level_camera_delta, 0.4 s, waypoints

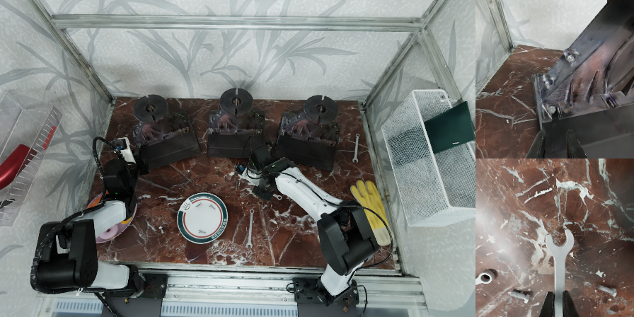R 85 874 294, -8 99 15, 50 -9 86, 8. L -371 807 409, -11 37 92, 99 -5 14, 19. Camera 927, -1 90 43, 100 1 0

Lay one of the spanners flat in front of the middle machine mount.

R425505565498464502492 L525514414457489487505
